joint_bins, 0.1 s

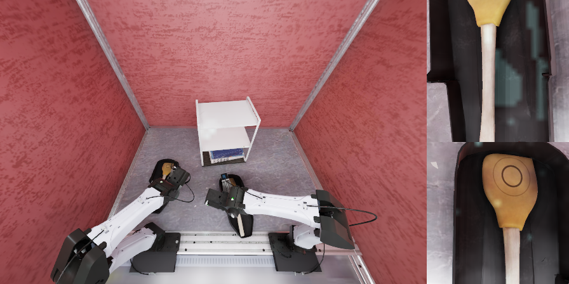R joints 72 97 70 -58 29 56, 177 -30 112, 49 -9 -86, 20 -95 22, 26. L joints -28 64 37 -50 -36 -10, 222 299 107, 44 44 -78, -11 -84 -53, 26. Camera -52 59 797, 64 -1 -77, 0 -100 1

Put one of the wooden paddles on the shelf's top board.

135 137 137 120 127 134 72 126 129 129 126 128 127 73
